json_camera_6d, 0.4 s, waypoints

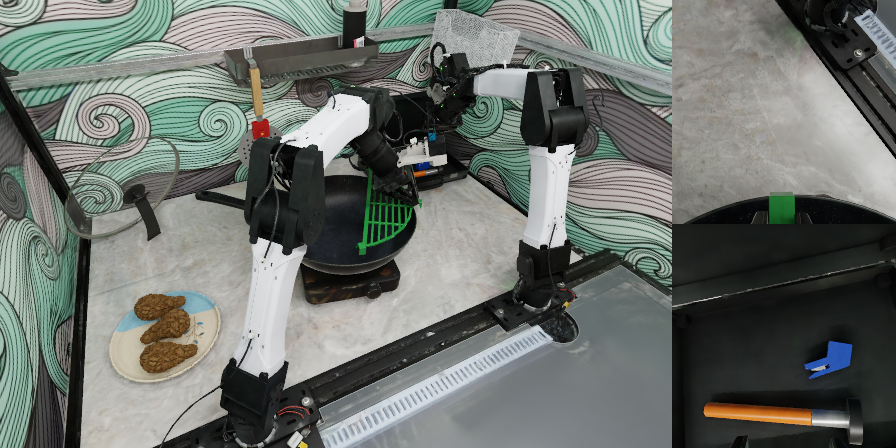R 273 -275 1093, -22 23 95, 97 -4 24, 36. L 157 -55 766, 64 63 44, -12 65 -75, 12. Camera 665, -1 -77 -64
{"right": {"position": [0.273, -0.275, 1.093], "rotation": [-0.095, -0.972, 0.216, 0.970, -0.042, 0.238], "gripper": 0.036}, "left": {"position": [0.157, -0.055, 0.766], "rotation": [0.757, -0.430, -0.492, -0.119, 0.649, -0.751], "gripper": 0.012}}

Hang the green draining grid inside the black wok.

{"right": {"position": [0.293, -0.250, 1.108], "rotation": [-0.181, -0.937, 0.300, 0.973, -0.126, 0.192], "gripper": 0.037}, "left": {"position": [0.159, -0.052, 0.767], "rotation": [0.753, -0.438, -0.492, -0.127, 0.637, -0.760], "gripper": 0.000}}
